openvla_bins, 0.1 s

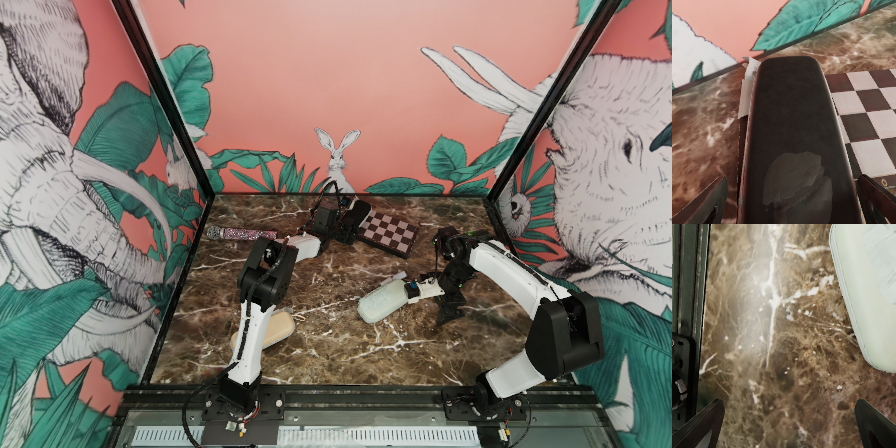R 262 229 821, -25 77 59, -21 -63 75, 93. L 38 1 1074, 46 -20 86, 83 44 -34, 92. Camera 894, 2 -63 -78

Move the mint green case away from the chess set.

128 128 128 128 128 128 254 129 128 126 128 127 127 254
